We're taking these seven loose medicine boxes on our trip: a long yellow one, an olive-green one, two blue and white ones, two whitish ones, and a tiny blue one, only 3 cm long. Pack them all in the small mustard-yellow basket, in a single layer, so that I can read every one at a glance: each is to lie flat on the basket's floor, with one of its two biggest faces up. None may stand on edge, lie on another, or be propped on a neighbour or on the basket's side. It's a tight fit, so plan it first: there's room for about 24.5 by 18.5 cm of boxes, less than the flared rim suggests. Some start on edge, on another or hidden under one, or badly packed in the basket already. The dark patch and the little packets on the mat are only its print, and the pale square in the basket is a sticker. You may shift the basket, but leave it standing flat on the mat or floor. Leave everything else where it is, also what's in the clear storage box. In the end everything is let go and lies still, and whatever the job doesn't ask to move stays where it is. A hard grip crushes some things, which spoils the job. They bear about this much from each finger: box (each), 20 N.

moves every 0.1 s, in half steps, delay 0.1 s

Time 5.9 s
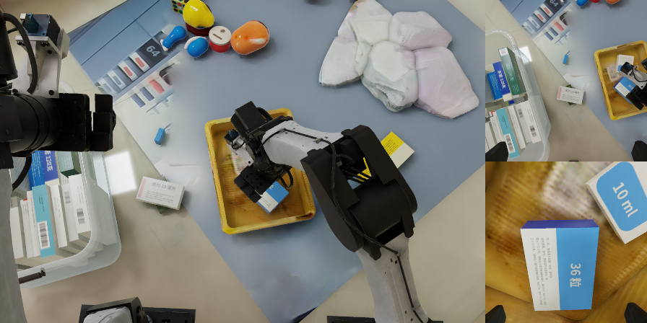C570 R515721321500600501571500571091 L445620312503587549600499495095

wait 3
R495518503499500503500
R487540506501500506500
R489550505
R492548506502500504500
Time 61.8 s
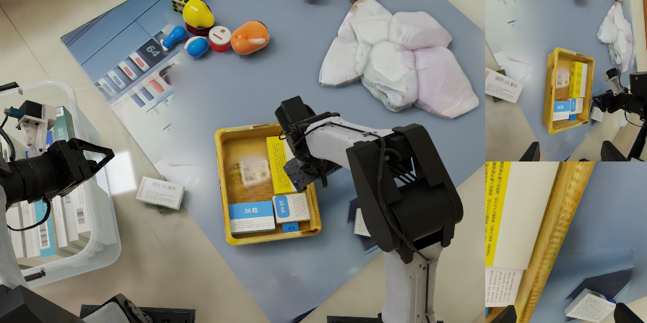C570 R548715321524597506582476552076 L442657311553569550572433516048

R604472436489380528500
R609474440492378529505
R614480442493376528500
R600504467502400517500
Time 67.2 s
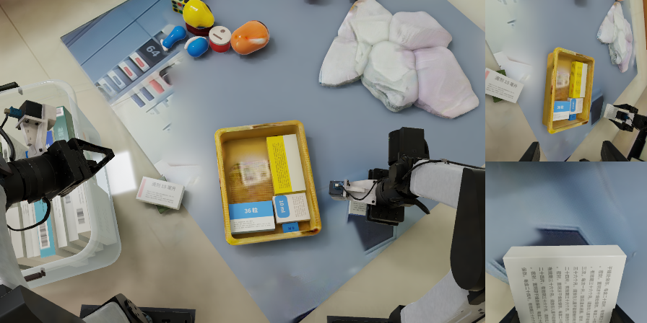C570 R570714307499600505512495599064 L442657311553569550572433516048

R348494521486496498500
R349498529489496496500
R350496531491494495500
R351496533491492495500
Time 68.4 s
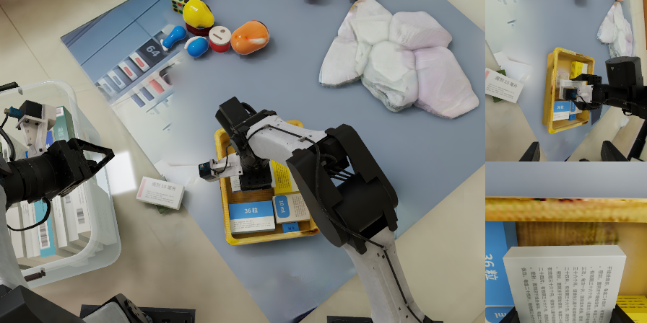C570 R507722325498600500485500599064 L442657311553569550572433516048

R505536497499506498500
R505522497499506498500
R503506501
hold
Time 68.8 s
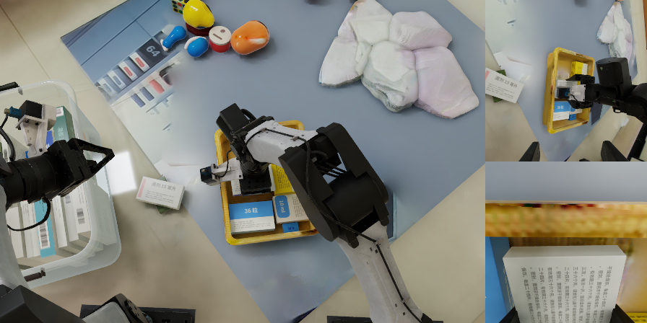C570 R507728324499600499486501599064 L442657311553569550572433516048

hold
hold
R504500498
R504500498
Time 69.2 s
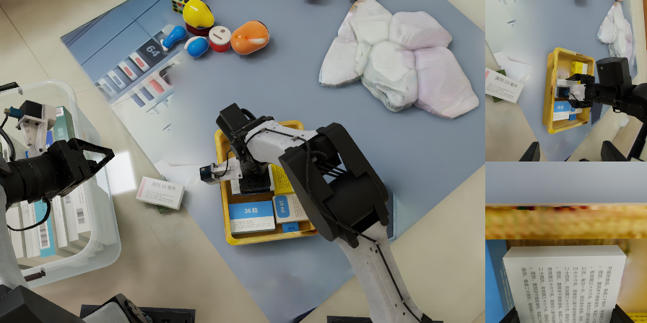C570 R507728324498600499487500599064 L442657311553569550572433516048

hold
hold
hold
hold
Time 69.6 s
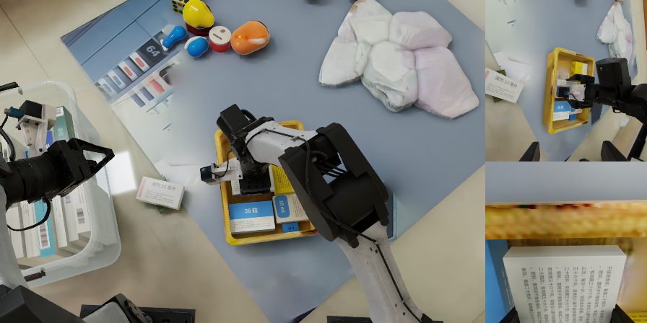C570 R507728324499600499488501599064 L442657311553569550572433516048

R491498500500498504500
R479498499497498512500
R482498500499498512500
R487498500500498509500
R489506501
R490514503
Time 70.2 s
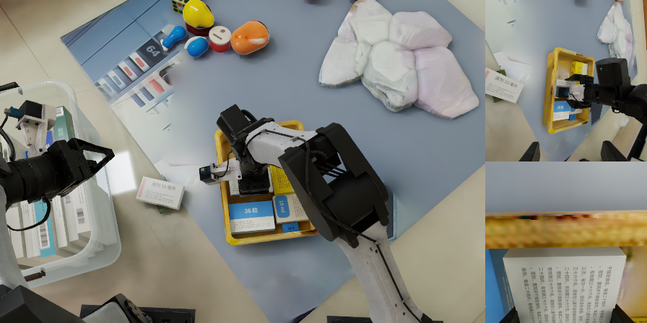C570 R506729324496600499488500599064 L442657311553569550572433516048

R491520504
R492528502
R495532498
R496532497496498502500
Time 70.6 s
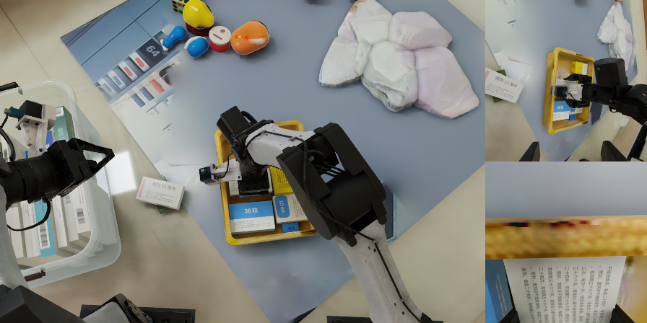C570 R506731324496600500488500599064 L442657311553569550572433516048

R487522495
R478514495
R476506501
R476500505
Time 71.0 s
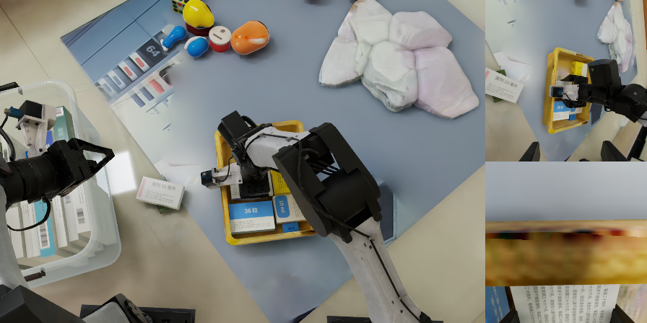C570 R507734323496600498488501599064 L442657311553569550572433516048

R479500503
R483504502
R489510501
R495516498
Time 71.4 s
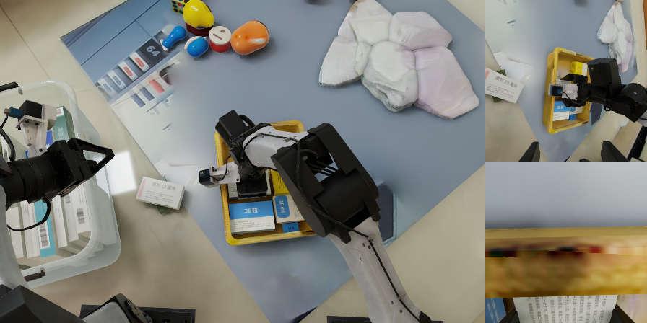C570 R505734324496600499488501599064 L442657311553569550572433516048

R493514499
R493510499
R493506499
R493506499
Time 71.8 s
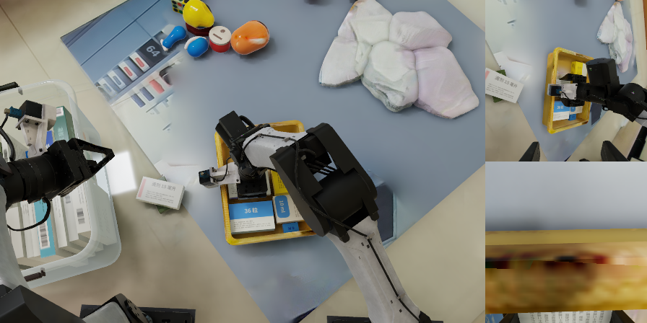C570 R505735324496600499488500599064 L442657311553569550572433516048

R495506498
R494506496
R495506498
R495506498
R495504498
R495504498
R495502498
R496502497
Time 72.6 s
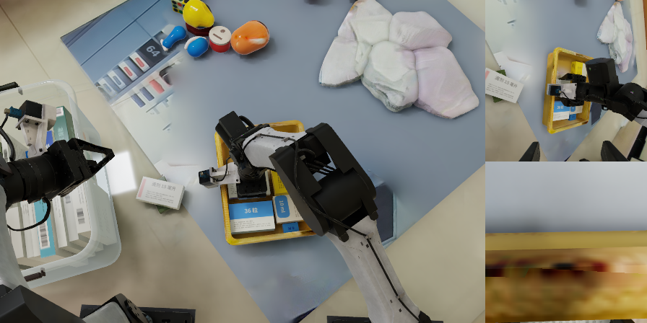C570 R505736324496600499488501599064 L442657311553569550572433516048

R496502497
R495502498
R496502497
R496502497
R495500503502500504514
R492498506503500505506
R502464499500500500500 L498524501506526517500
R512426492497500495500 L497550499510554535500
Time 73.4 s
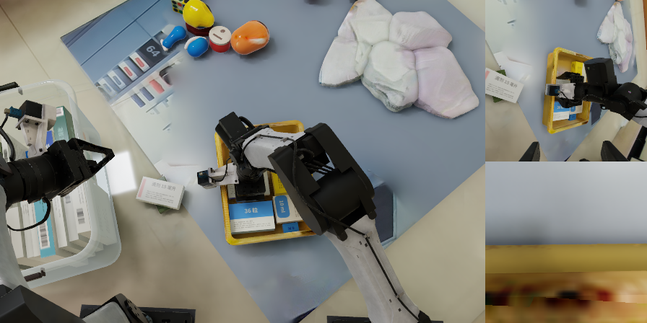C570 R503737323492600497488502599072 L442657311553569550573433515048

R531376490497512504500 L497584504514586551507
R543330492499524516500 L496604511517608563507
R577314494498544532500 L493610517522620567509
R610326497495562545500 L489610523525626570506
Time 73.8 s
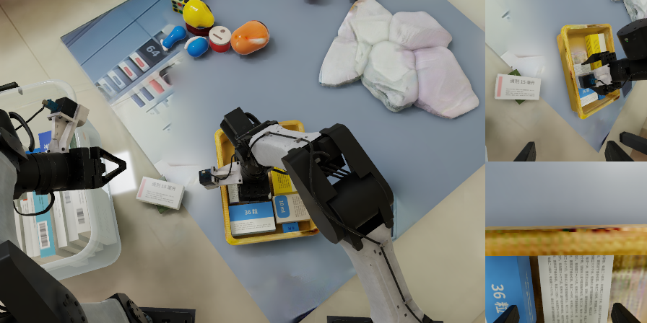C570 R506724319485599493491505599070 L444669311555578531584448481055

R639354479489572546500 L485608529528626571508
R642370466484572545500 L484608535528626571505
R630372461483570546500 L484606541527626569508
R625368459483568548500 L483608544525624570506
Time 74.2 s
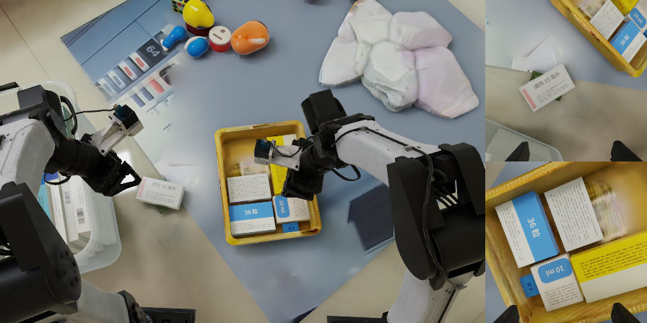C570 R528702316460592497526514596070 L446685315541591510565478427064

R624368453482568549500 L488608544525622570508
R622370445480566550500 L492608542524620568505
R619372442478566551500 L501602533518610560507
R615374439477564553500 L507594528515602553505
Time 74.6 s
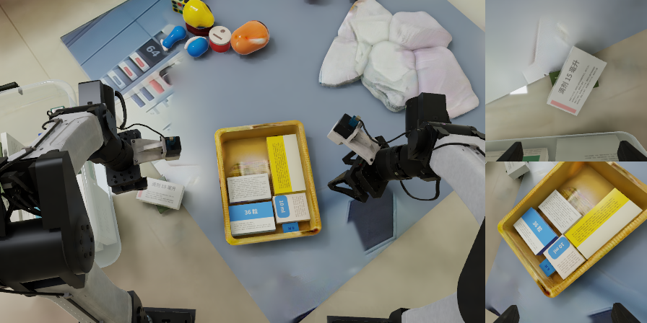C570 R551683314439578514555530578070 L449701320515599503513501401074

R615372444479562553500 L509588500502568532500
R617366456484562550500 L511584472491538513500
R608384465491552536500 L502560472489516505500
R595410471494544525500 L497536481493508504500
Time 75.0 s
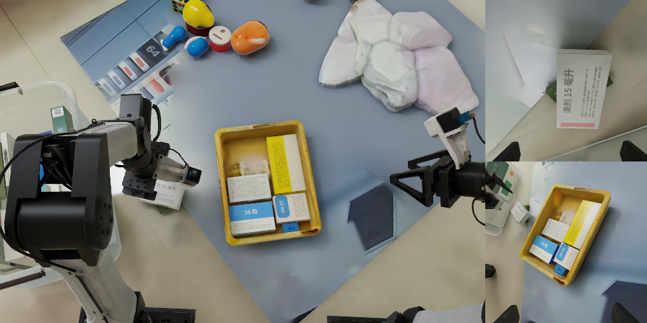C570 R575666310430562536570550551070 L452714320503600501478502403077

R549448474493524517500 L496516491497504504500
R511472477492508511500 L495512494
R488484479492500506500 L495512489495502503500
R489486481492498502500 L496512487493502504500
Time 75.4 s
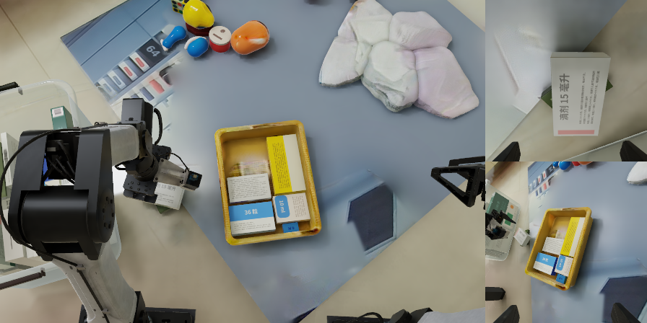C570 R586659309431556547573556540070 L452715320503600501476502403077

R489488483493498499500 L496512487493502504500
R492488484493498499500 L497510488
R493490486 L498506492
R497492488 L499502494
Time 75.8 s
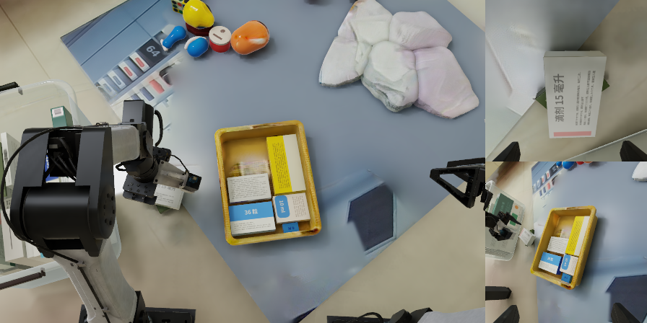C570 R585658308430555546571559538070 L452717319501600499475500403077

R498496492 L500500496
R501498493499500494500 L500500496
R503500496 L500500496
hold
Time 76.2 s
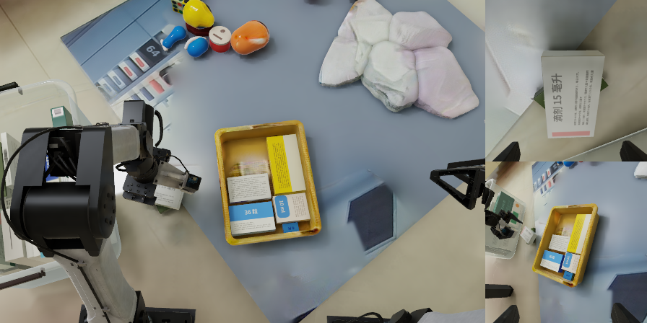C570 R584657307430556545572558538070 L452717319501600499475499403077

R502504499
hold
hold
hold
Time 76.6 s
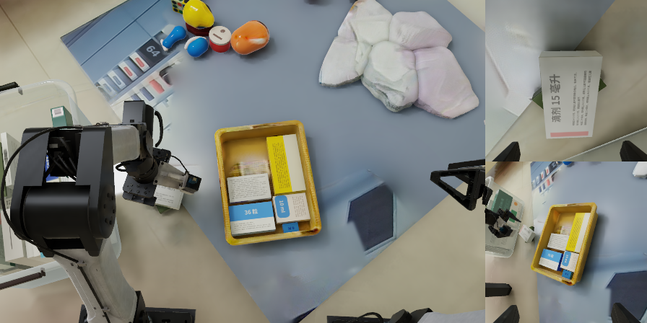C570 R584657306431557545572558538070 L452717318501600498475498403077

L506522504500500496500
L512542507501500493500
L512554510501500493500
L508550516506500495500
L506538522509498496500
